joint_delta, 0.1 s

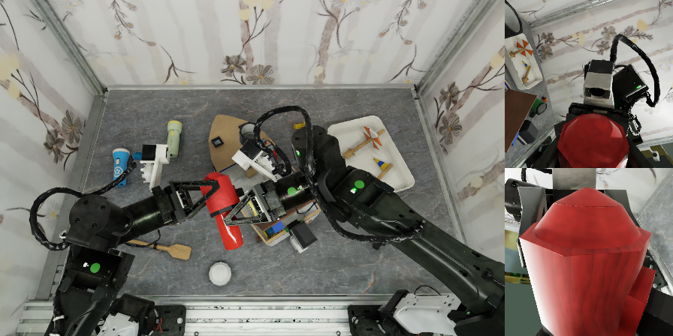R joints 45 84 78 -18 -64 45, 165 69 330, -35 91 -20, 37 -6 -93, 54. L joints -16 44 41 8 50 -78, 212 108 353, 40 -92 3, -29 -10 95, 56. Camera 2 36 858, 45 0 -89, 0 -100 0

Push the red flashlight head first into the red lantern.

R470490510454471464501 L499501500501497504460
